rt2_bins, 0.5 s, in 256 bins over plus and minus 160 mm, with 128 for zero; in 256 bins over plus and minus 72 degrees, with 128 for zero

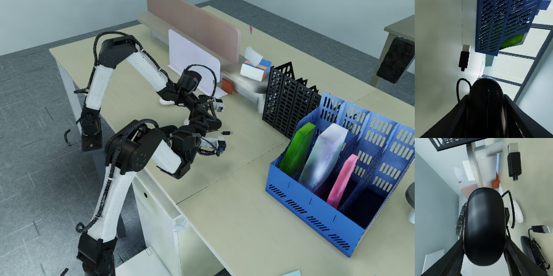R 407 102 139, 52 86 -3, -21 9 -97, 60. L 450 106 129, 37 -90 -22, 22 -15 96, 56. Camera 159 -808 911, 21 71 -67, 96 -29 0

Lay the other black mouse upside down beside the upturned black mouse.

0 127 129 126 127 128 128 202 128 128 126 128 128 128 190
